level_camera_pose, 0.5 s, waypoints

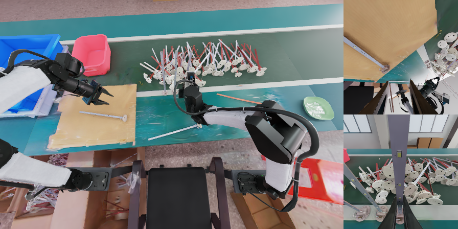R 74 508 396, -9 22 97, 100 1 9, 10. L -317 489 279, 45 89 10, 50 -34 80, 38. Camera 610, -1 93 37, 100 1 0
R519627349491522597600501509010 L421622320545589510550466580038

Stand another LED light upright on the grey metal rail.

R519627350492522597600502508000 L408630313531595500528491596039
